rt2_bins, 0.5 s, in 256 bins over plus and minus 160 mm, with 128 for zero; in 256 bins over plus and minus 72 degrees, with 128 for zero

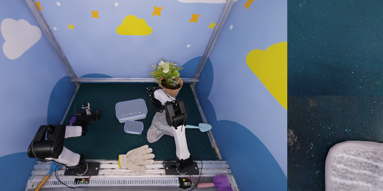R 422 -213 40, 7 -33 -94, -97 -26 2, 39. L 375 321 66, 85 3 -53, 12 -98 13, 93. Camera -122 -58 885, 63 -2 -77, -1 -100 1

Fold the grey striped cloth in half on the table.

0 128 128 114 128 127 127 255 128 128 128 128 128 128 0
